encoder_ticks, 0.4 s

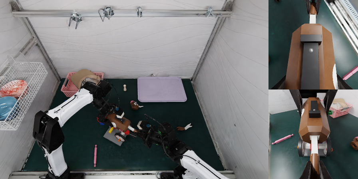R joints 38 46 18 4 -24 -13, 198 -83 165, 44 82 -37, 88 -47 1, 15. L joints -28 108 97 -76 34 89, 265 44 179, -26 -51 -82, -89 45 0, 68. Camera -125 -61 900, 65 -1 -76, -1 -100 0
2483,2573,2258,2094,1775,1902,15,1725,3276,3154,1185,2440,3058,68

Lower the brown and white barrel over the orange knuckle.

2468,2581,2258,2100,1759,1900,0,1716,3274,3153,1192,2438,3047,27
